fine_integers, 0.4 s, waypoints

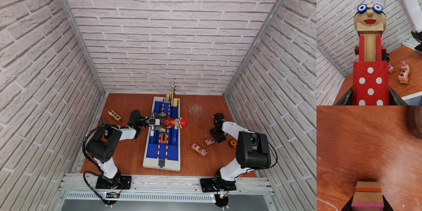R 281 -365 25, 9 -22 -97, -92 -38 0, 31. L 284 2 236, -5 -100 7, -86 1 -51, 46. Camera -118 50 890, 63 1 -78, 2 -100 1
28131,-36485,2518,24882,-16618,2960,3067,28375,173,23602,8240,-15419,15999,4597

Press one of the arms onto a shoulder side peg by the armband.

27794,-33238,11786,25889,-15391,3781,0,30113,987,22197,3911,-19193,20029,14
